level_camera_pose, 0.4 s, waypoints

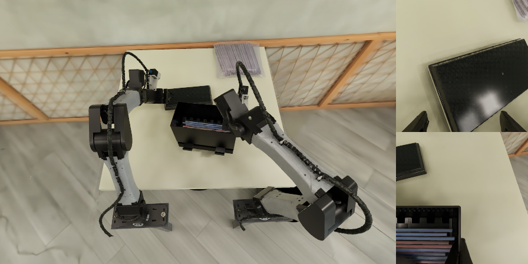R 130 654 393, 15 79 59, 98 -4 -19, 2. L -173 793 607, 46 71 53, 89 -36 -28, 78. Camera 859, -2 89 46, 100 2 0
R532663348515579559598496481002 L457698402546571553589464472078

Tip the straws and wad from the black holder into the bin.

R530658351509575566597507479000
